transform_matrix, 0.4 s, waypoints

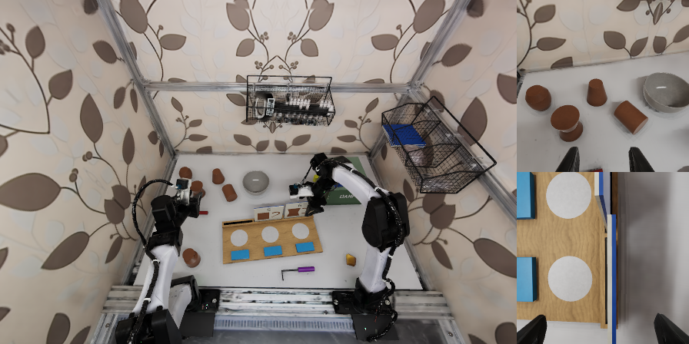R 333 -127 122, -13 39 -91, 99 11 -9, 86. L 324 308 214, 92 -20 -34, -22 -98 0, 38. Camera -124 55 898, 63 1 -77, 1 -100 -1
right matrix: -0.063 0.990 -0.127 0.333 0.913 0.109 0.393 -0.127 0.403 -0.091 -0.911 0.122; gripper: 0.086
left matrix: 0.329 -0.216 0.919 0.324 -0.075 -0.976 -0.203 0.308 0.942 -0.002 -0.337 0.214; gripper: 0.038

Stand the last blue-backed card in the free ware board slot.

right matrix: -0.046 0.996 -0.074 0.337 0.918 0.071 0.391 -0.145 0.395 -0.049 -0.918 0.187; gripper: 0.093
left matrix: 0.329 -0.218 0.919 0.324 -0.075 -0.976 -0.204 0.308 0.941 -0.002 -0.337 0.215; gripper: 0.040
